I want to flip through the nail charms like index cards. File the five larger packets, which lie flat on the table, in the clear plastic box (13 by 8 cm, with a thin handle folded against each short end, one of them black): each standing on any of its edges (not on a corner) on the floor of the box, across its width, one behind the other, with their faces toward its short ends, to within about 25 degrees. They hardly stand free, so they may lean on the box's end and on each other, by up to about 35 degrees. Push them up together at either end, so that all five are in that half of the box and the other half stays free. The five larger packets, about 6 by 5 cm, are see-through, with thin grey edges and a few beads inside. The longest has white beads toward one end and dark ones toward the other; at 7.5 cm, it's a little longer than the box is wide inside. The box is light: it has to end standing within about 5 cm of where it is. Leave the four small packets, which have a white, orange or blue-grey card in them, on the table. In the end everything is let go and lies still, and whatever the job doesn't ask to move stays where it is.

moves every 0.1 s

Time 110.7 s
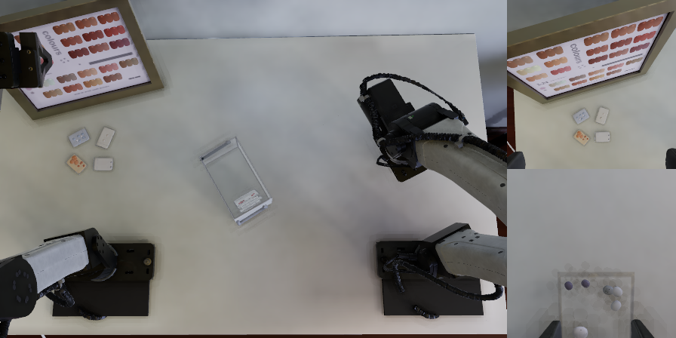C579 R569711301528595515546501411046 L413643319502590544600499497093

R503462514499479501500
R503474515498472500490
R501485516498468500490
R498497516500472501504
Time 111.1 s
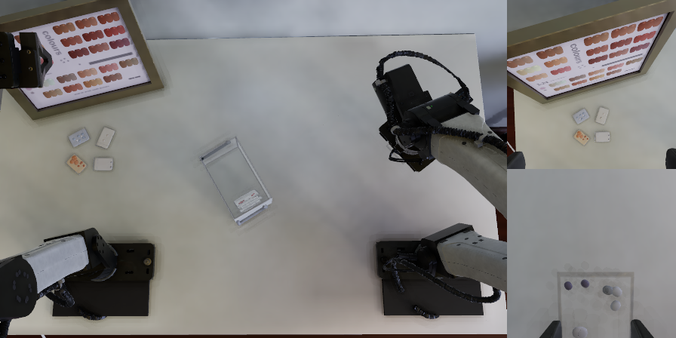C579 R571707304526595517564496424046 L413643319502590544600499497093

R495504519503478503500
R495508515504486504500
R494510512504492503490
R494507511504495503490
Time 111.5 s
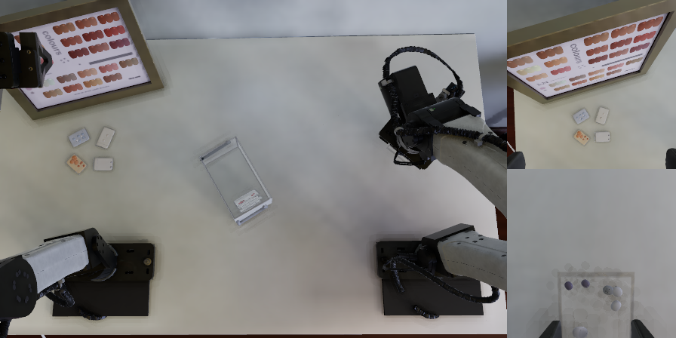C579 R572711305523595519574495433046 L413643319502590544600499497093

R493505510504497503504
R494502510504498504500
R494502509504499504490
R495501507504499503490
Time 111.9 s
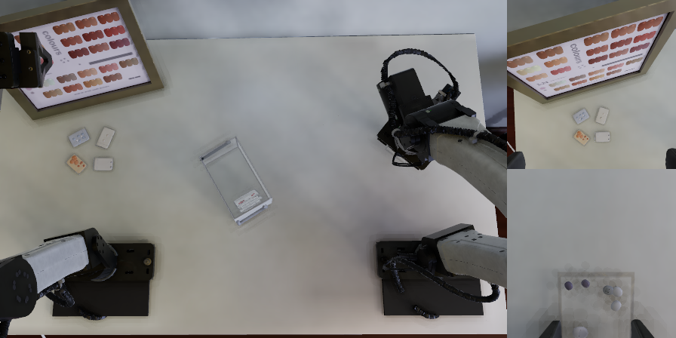C579 R572713306523596519575495434046 L413643319502590544600499497093

R495501506503499503504
R495499506503499503500
R495499505503499503490
R495499505503499503490
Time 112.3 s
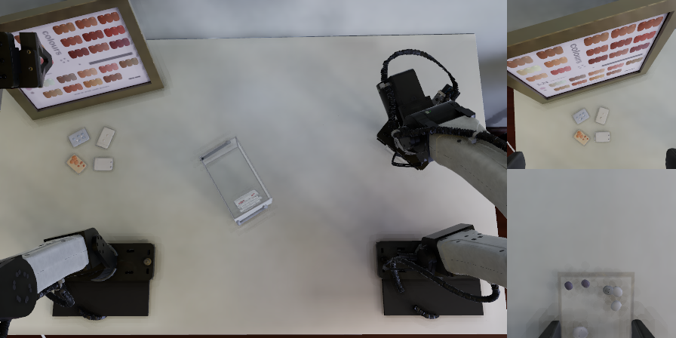C579 R572714306523595520575496434047 L413643319502590544600499497093

R495499505502500503490
R495499505502499503517
R495499505502499503517
R496499504502500503513
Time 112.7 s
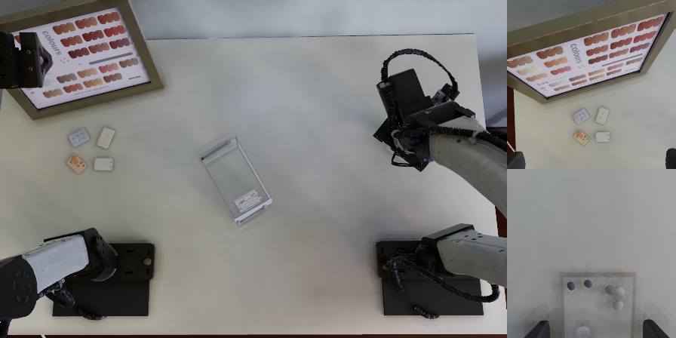C579 R571714306522595521576497435062 L413643319502590544600499497093

R497499503
R498499502
R499498501
hold
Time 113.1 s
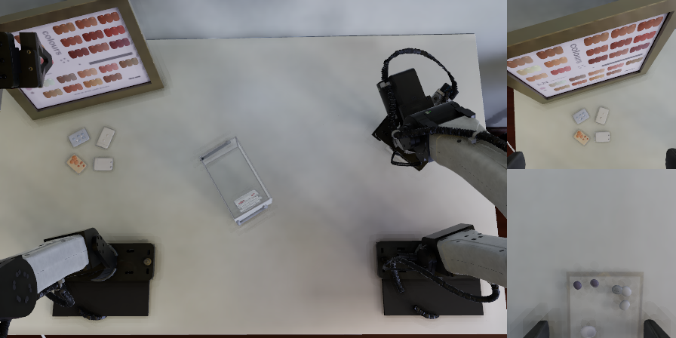C579 R570714307520596521576499435063 L413643319502590544600499497093

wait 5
R500498501
R500498501
R500498502
R500498502
R500498502
R500499502
hold
hold
R500497502
R500496502501500499500
R499489504502499500500
R497483506504499500500
R493477498508498494506
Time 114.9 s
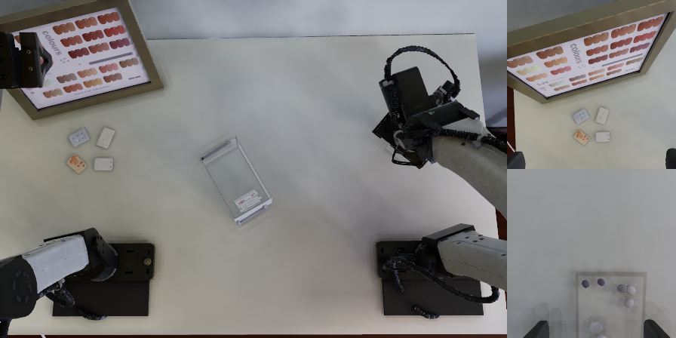C579 R570711308518595525576503435064 L413643319502590544600499497093

R490475487510498489506
R492474476515501481512
R500475470519507475509
R508484471519511475506
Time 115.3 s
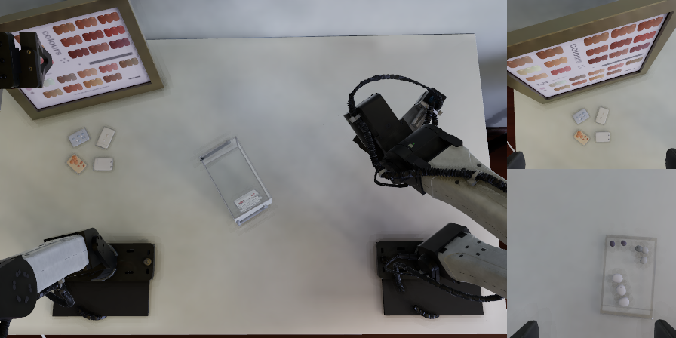C579 R561703303525587542580506440077 L413643319502590544600499497093

R513488476519512476500
R517495484515510480500
R517501488511506481500
R518501492507504485500
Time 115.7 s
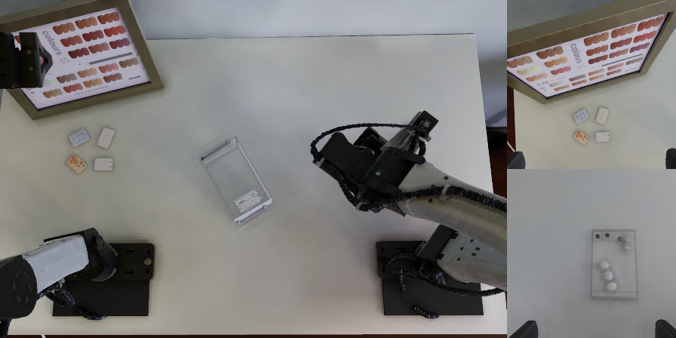C579 R560702299538577551576505436078 L413643319502590544600499497093

R516499495504502488500
R515498496502502490500
R514498496501501490500
R513499495500500490500
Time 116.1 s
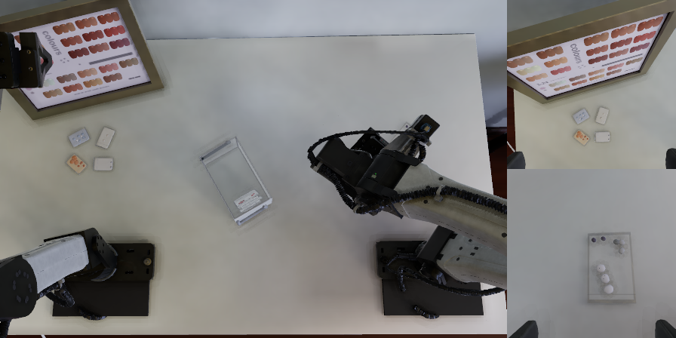C579 R561702299541575552575506434078 L413643319502590544600499497093

R513499495500499490500
R511500496499499491500
R508500497499499493500
R504500499499499496500
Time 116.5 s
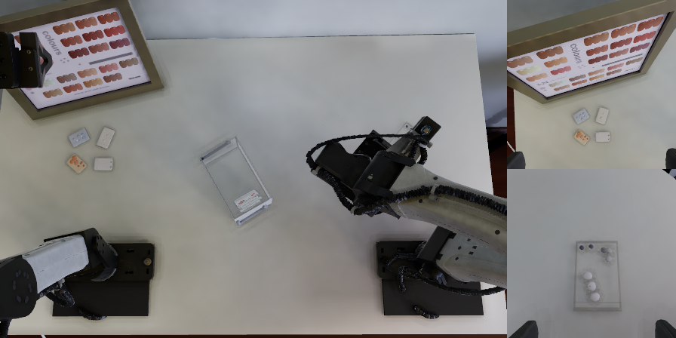C579 R564702298546572552575500434078 L413643319502590544600499497093

hold
hold
hold
hold
R501503502504500498500
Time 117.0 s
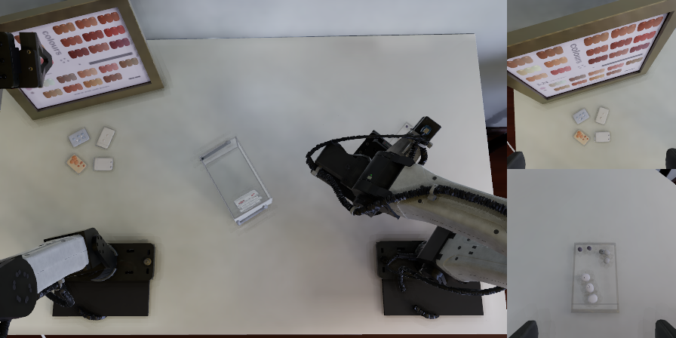C579 R564702298547571553575499434078 L413643319502590544600499497093

R502505505508501496500
R501509509514502494500
R497511513520503495500
R495516513519502497500
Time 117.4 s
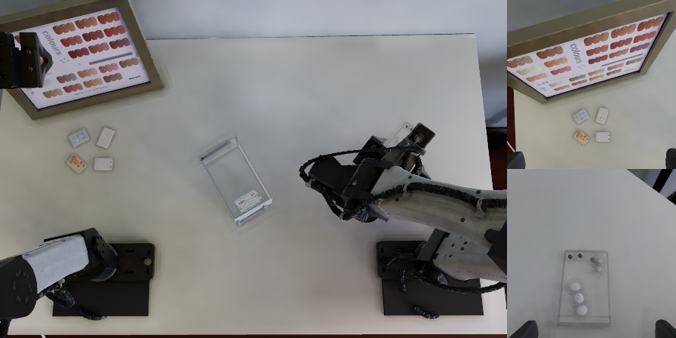C579 R567705298555560558575494435078 L413643319502590544600499497093

R494519511516501498500
R495519509512501501500
R495518508509501503500
R495514506507501504500
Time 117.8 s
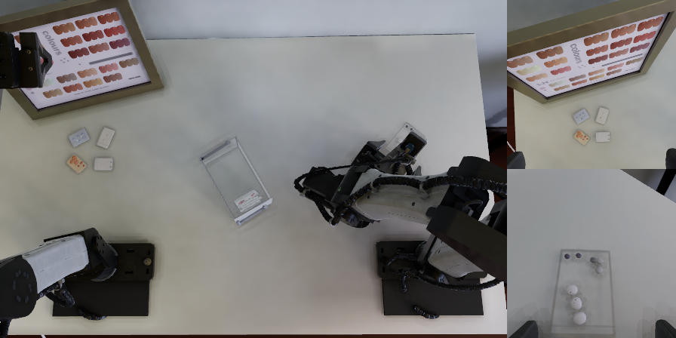C579 R568711299558553562575494434078 L413643319502590544600499497093

R495512505505501504500
R495508505504501504500
R495505504503500504500
R495504503502501505500
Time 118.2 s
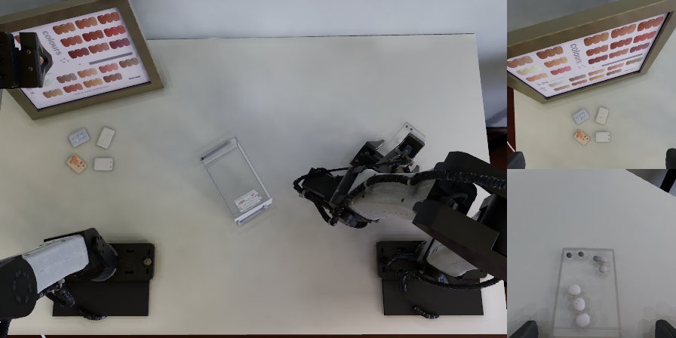C579 R568713299558551563575496434078 L413643319502590544600499497093

R496504502502501504500
R496504502501501504500
R496504502501501504500
R497504501501501503500
